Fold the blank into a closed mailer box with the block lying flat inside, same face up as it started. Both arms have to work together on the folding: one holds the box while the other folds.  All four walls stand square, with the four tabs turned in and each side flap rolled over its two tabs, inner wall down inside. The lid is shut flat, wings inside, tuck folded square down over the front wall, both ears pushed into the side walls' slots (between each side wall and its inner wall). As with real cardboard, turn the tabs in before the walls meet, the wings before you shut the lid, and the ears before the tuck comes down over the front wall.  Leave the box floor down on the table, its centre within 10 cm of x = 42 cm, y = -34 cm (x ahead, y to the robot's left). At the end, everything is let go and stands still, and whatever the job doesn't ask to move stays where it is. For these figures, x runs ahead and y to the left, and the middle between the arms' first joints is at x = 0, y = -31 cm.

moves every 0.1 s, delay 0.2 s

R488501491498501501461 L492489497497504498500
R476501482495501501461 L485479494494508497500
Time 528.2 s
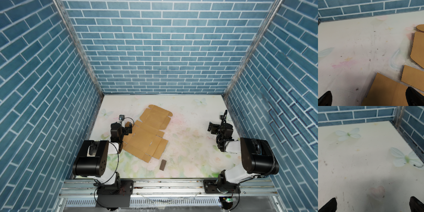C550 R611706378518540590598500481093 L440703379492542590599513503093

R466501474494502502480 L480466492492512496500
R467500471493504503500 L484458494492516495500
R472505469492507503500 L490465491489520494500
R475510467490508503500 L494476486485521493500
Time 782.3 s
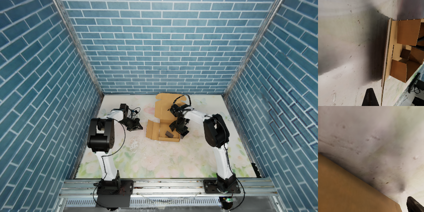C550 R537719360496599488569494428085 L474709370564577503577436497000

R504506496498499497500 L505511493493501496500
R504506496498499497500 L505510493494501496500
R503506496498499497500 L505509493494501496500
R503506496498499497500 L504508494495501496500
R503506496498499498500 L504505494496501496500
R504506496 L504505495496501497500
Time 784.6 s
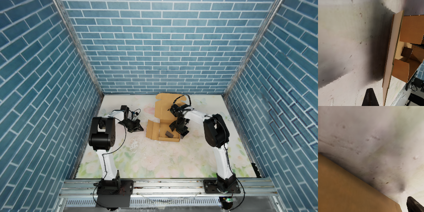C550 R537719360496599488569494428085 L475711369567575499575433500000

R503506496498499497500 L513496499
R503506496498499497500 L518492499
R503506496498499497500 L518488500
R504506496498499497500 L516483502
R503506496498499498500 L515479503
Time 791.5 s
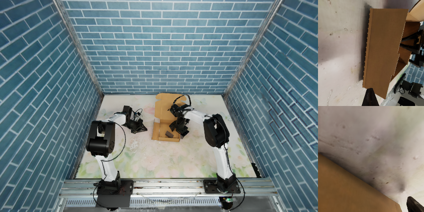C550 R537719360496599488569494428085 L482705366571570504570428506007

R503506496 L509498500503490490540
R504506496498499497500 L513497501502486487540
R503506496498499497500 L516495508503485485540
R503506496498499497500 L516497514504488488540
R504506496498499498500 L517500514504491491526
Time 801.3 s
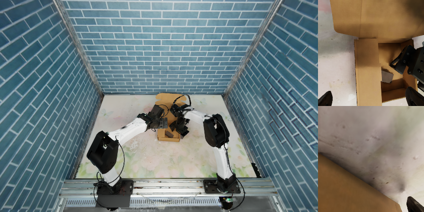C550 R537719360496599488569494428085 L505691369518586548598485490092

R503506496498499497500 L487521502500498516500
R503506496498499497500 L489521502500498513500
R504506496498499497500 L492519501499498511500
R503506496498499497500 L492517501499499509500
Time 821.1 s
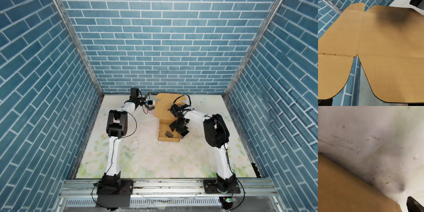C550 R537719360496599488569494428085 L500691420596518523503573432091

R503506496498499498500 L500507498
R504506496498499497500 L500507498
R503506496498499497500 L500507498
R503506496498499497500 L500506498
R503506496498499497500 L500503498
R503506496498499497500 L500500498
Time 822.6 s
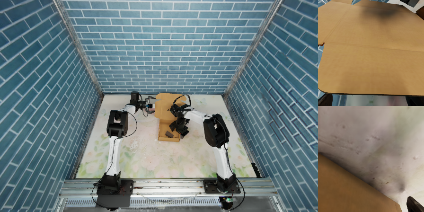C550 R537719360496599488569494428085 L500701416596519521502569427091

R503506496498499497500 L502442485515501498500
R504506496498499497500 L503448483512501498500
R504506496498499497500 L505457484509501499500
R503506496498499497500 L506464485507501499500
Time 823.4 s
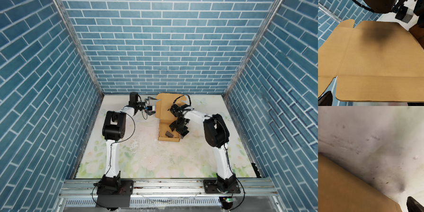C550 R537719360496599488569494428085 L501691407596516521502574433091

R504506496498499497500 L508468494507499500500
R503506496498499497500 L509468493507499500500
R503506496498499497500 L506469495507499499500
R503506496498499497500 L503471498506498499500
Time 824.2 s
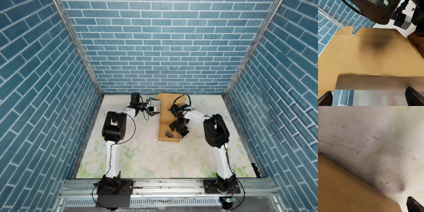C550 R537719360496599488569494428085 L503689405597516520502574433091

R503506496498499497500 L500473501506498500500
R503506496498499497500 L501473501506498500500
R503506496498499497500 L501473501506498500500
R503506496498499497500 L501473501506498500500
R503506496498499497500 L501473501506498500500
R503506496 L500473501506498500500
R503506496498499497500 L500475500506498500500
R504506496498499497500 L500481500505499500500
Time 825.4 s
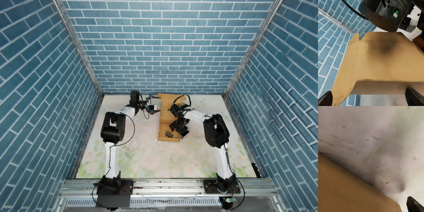C550 R537719360496599488569494428085 L504684405596515522502577436091

R503506496498499497500 L500496501
R503506496498499497500 L499496501
R504506496498499497500 L499496501
R504506496498499497500 L499496501
R504506496498499497500 L499496501
R503506496498499497500 L499496501
R503506496498499497500 L499496501
R503506496498499497500 L488494502
R504506496498499497500 L477492502
R504506496498499497500 L466494509
R503506496498499497500 L459495516
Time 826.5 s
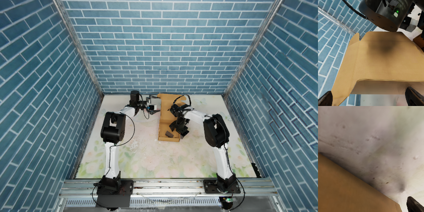C550 R537719360496599488569494428085 L503683405596515522503577437091

R503506496498499497500 L470496514
R503506496498499497500 L478511516500503499500
R504506496498499497500 L482532518496504499500
R504506496498499497500 L487540518495505499500
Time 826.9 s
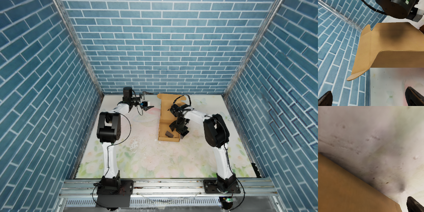C550 R537719360496599488569494428085 L491677411595514527505581442091

R504506496498499497500 L491550517494504500500
R503506496498499497500 L494552515495503500500
R503506496498499497500 L502549513496503499500
R503506496498499498500 L508547512497503499500
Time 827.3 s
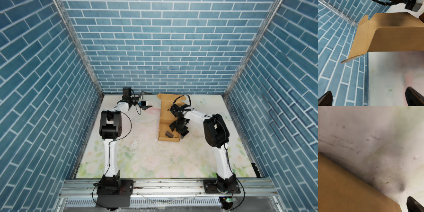C550 R537719360496599488569494428085 L489687418596515525503580440091

R504506496498499497500 L506534508498502499500
R503506496498499497500 L504521505
R503506496498499497500 L514511501
R503506496498499497500 L524508501
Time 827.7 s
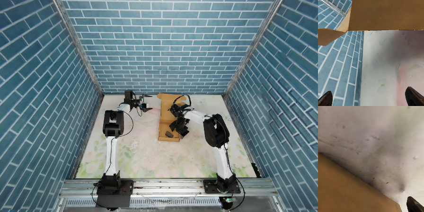C550 R537719360496599488569494428085 L489696420596515524503579438091

R504506496498499497500 L532509500
R504506496498499497500 L535511499
R503506496498499497500 L531512500497500499500
R503506496498499497500 L526514501497499500500
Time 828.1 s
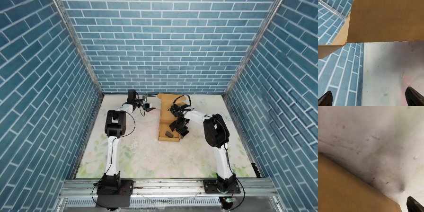C550 R537719360496599488569494428086 L499694419597514522502580440091

R503506496498499497500 L521514502497498500500
R503506496498499497500 L519515502497498500500
R504506496498499497500 L513512502498498500500
R504506496498499497500 L507509502500499500500
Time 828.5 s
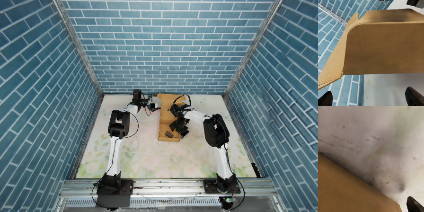C550 R537719360496599488569494428086 L507692419597513522502580440091

R503506496498499497500 L502506502502499500500
R503506496498499497500 L501502501504499500500
R503506496498499497500 L501499499505500500500
R503506496498499497500 L501495497507500500500
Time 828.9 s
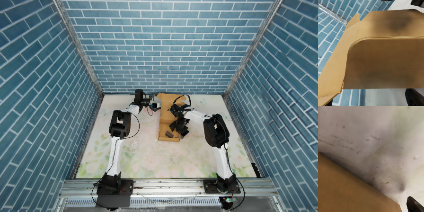C550 R537719360496599488569494428086 L509692419596513523503581442091

R504506496498499497500 L500491496508500499500
R504506496498499497500 L500487495510500499500
R504506496498499497500 L500486497509500499500
R503506496498499497500 L501487499508500499500
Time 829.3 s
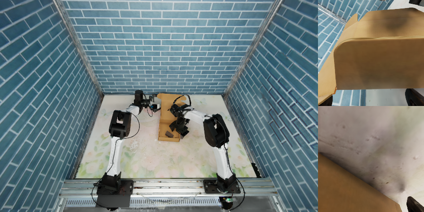C550 R537719360496599488569494428086 L509692418596512524503583444091

R503506496498499497500 L501488500506501500500
R503506496498499497500 L501491500505501500500
R504506496498499497500 L501491499505501500500
R504506496498499497500 L501491499504501500500
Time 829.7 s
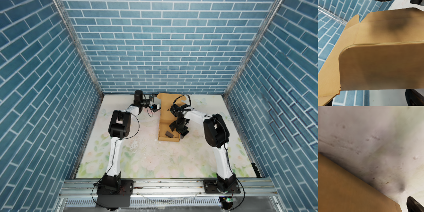C550 R537719360496599488569494428086 L508691418596511524504585447091

R503506496498499497500 L501491499504501500500
R503506496498499497500 L501491499504501500500
R503506496498499497500 L501491499504501500500
R504506496498499497500 L501491499503501500500
R504506496498499497500 L501491499503501500500
R504506496498499497500 L501492499
R503506496498499497500 L501493499
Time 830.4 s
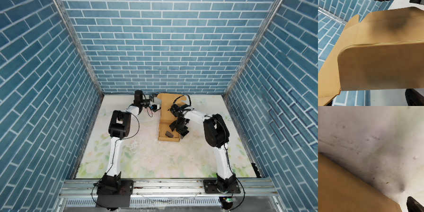C550 R537719360496599488569494428086 L508691418596511525504586448091

R503506496498499497500 L501493499
R503506496498499497500 L501493499
R504506496498499497500 L501494499
R504506496498499497500 L501494499
R503506496498499497500 L501494499
R503506496498499497500 L501494499
R503506496498499497500 L501494499
R504506496498499497500 L501494499
R503506496498499497500 L501495500
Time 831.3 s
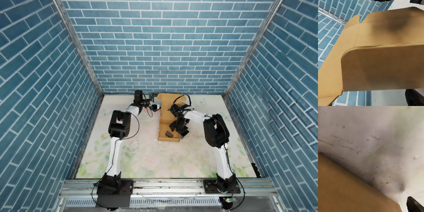C550 R537719360496599488569494428086 L508690418596511525503586449091

R504506496498499497500 L501496500
R503506496498499497500 L501498500
R504506496498499497500 L501498500
R503506496498499497500
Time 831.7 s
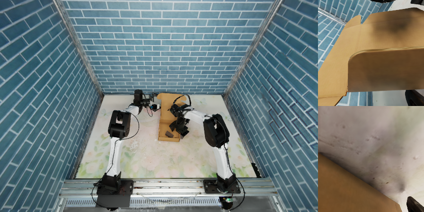C550 R537719360496599488569494428086 L508689418596511525503586450091

R504506496498499497500 L493499500
R504506496498499497500 L485499501
R503506496498499497500 L479498499496501500500
R503506496498499497500 L476497497492502500500
R503506496498499497500 L473496496486501500500
R504506496498499497500 L475497494482501501500
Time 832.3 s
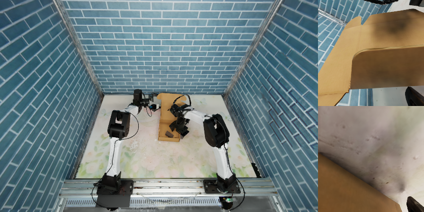C550 R537719360496599488569494428086 L506688417597511523503586448091

R504506496498499497500 L483499494486501501500
R504506496498499497500 L491502495490501500500
R503506496498499497500 L496502492494501500500
R503506496498499497500 L497500491495501500500
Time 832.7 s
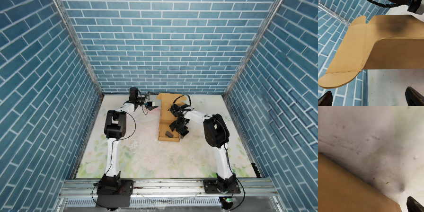C550 R537719360496599488569494428086 L500685416596514522502580439091

R504506496498499497500 L498497487496501500500
R504506496498499497500 L499496485496500500500
R503506496498499497500 L501498485496500500500
R503506496498499497500 L504501486496500500500
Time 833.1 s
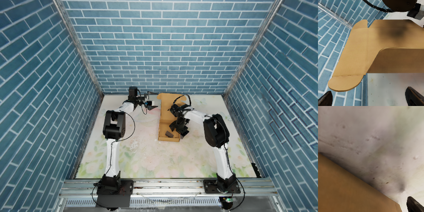C550 R537719360496599488569494428086 L500682414596515522502579439091

R503506496498499497500 L506505488495500500500
R503506496498499497500 L507507491495500500500
R504506496498499497500 L505508494496499500500
R504506496498499497500 L505508496496498500500
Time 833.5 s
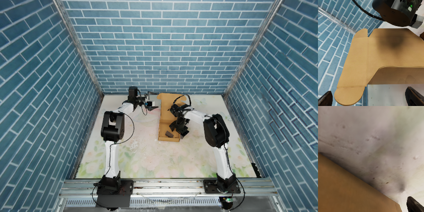C550 R537719360496599488569494428086 L502679409597515520501579438091

R503506496498499497500 L505509496497498500500
R503506496498499497500 L505508497497498500500
R503506496498499497500 L503508499497498500500
R504506496498499497500 L500508501497498500500
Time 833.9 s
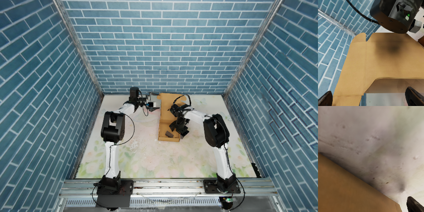C550 R537719360496599488569494428086 L504679407597514520501579438091

R504506496498499497500 L498509502497497500500
R504506496498499497500 L498509502497497500500
R503506496498499497500 L498510502497498500500
R503506496498499497500 L498509502497498501500
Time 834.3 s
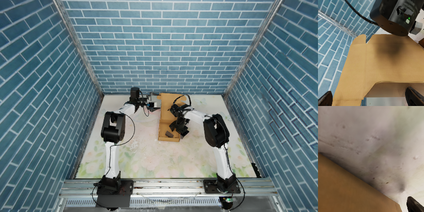C550 R537719360496599488569494428086 L504678407597514520501579438092

R503506496498499497500 L498509501497498501500
R504506496498499497500 L498509502497498501500
R503506496498499497500 L498509501497498501500
R504506496498499497500 L498510501497498501500
R503506496498499497500 L498510501497498501500
R504506496498499497500 L498510501497498501500
R503506496498499497500 L498510501497498501500
R504506496498499497500 L498510501497498501500
R503506496498499497500 L498510501497499500500
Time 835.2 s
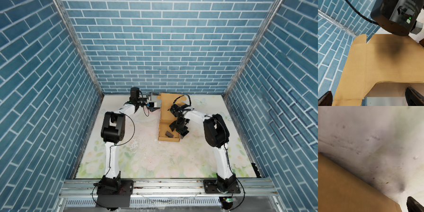C550 R537719360496599488569494428086 L504678407597514521502579438092

R503506496498499497500 L499507501
R503506496498499497500 L499505501
R504506496498499497500 L499505501
R504506496498499497500 L499505501
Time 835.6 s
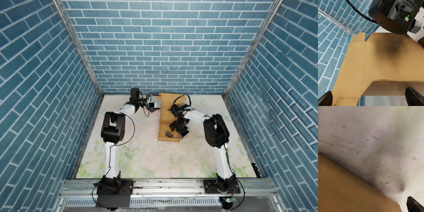C550 R537719360496599488569494428086 L504679407597515521502578437092

R503506496498499497500 L499505501
R503506496498499497500 L499504501
R503506496498499497500 L499504501
R504506496498499497500 L499504501
R503506496498499497500 L499504501
R504506496498499497500 L499504501
R504506496498499497500 L494498505
R504506496498499497500 L489492508501499500500
R503506496498499497500 L487487512
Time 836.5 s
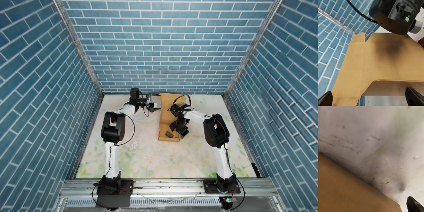C550 R537719360496599488569494428086 L504679407597515521502578437092

R503506496498499497500 L486483516503500500500
R503506496498499497500 L488483521
R504506496498499497500 L492490522
R504506496498499497500 L497504515497503500500
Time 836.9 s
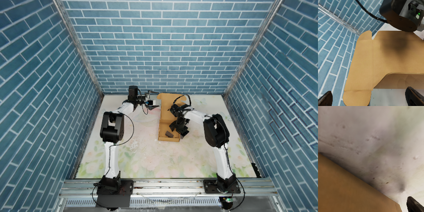C550 R537719360496599488569494428086 L501672412596513524504580441092

R504506496498499497500 L499517507494503501500
R503506496498499497500 L500528508493503501500
R503506496498499497500 L500530514495502500500
R503506496498499497500 L501531520497502500500
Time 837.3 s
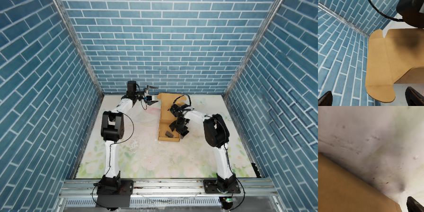C550 R537719360496599488569494428086 L500670415596514524503580441092

R504506496498499497500 L500533521497502500500
R504506496498499497500 L500530522
R504506496498499497500 L500529521
R503506496498499497500 L499523514
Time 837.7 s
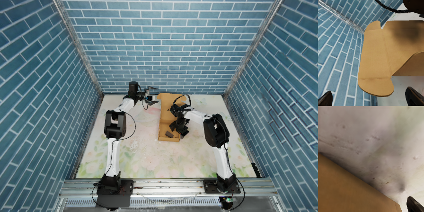C550 R537719360496599488569494428086 L501677422596514523503580440092

R503506496498499497500 L499518507
R503506496498499497500 L498519496
R504506496498499497500 L499520489
R504506496498499497500 L499524484
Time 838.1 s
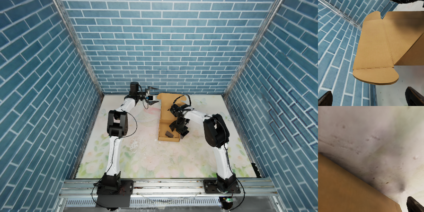C550 R537719360496599488569494428086 L501680425596514523503580439092

R503506496498499497500 L499516484
R503506496498499497500 L500497487505502499500
R503506496498499497500 L500482493508502498500
R504506496498499497500 L500480494509501498500
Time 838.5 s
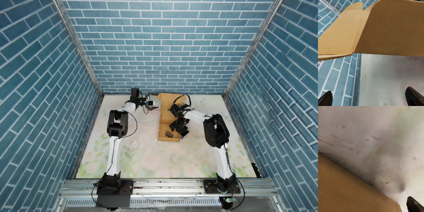C550 R537719360496599488569494428086 L501693420596517522502574433092

R504506496498499497500 L500485494507501499500
R503506496498499497500 L500492492504501499500
R503506496498499497500 L500495492503501499500
R503506496498499497500 L500496492503501499500
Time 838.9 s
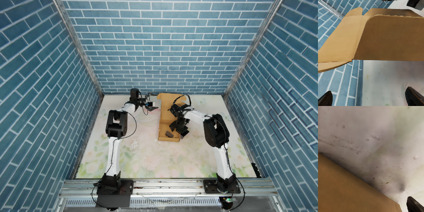C550 R537719360496599488569494428086 L500691418596515523503577436092

R504506496498499497500 L501493494503501499500
R504506496498499497500 L501489497504501499500
R503506496498499497500 L501487499504501499500
R503506496498499497500 L501487499503501499500
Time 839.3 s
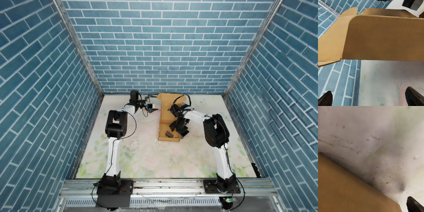C550 R537719360496599488569494428086 L500693416596515523503577436092

R503506496498499497500 L501488498
R504506496498499497500 L501489498
R504506496498499497500 L501489498
R503506496 L501490498
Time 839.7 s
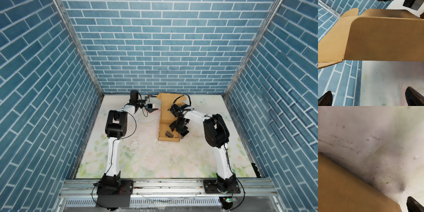C550 R537719360496599488569494428086 L500693416596515523503578437092

R503506496498499497500 L501490498
R503506496498499497500 L501491498
R504506496498499497500 L501493498
R504506496498499497500 L501494498
R503506496498499497500 L501494498
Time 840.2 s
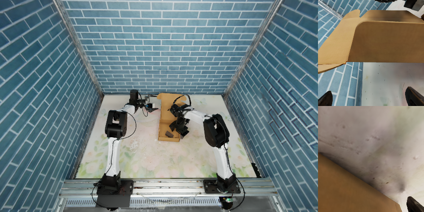C550 R537719360496599488569494428086 L500692416596515523503578438092

R503506496498499497500 L501494498
R503506496498499497500 L501494498
R504506496498499497500 L501494498
R504506496498499497500 L501495498
R503506496498499497500 L501497498
R503506496498499497500 L501499498
R503506496498499497500
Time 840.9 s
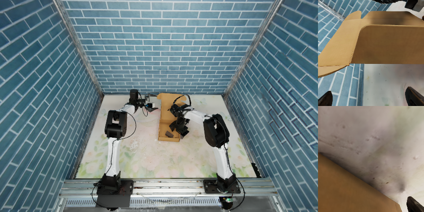C550 R537719360496599488569494428086 L500690416596514523503579439092

R504506496498499497500
R504506496498499497500 L501498495
R504506496498499497500 L501496492
R503506496498499497500 L502493490
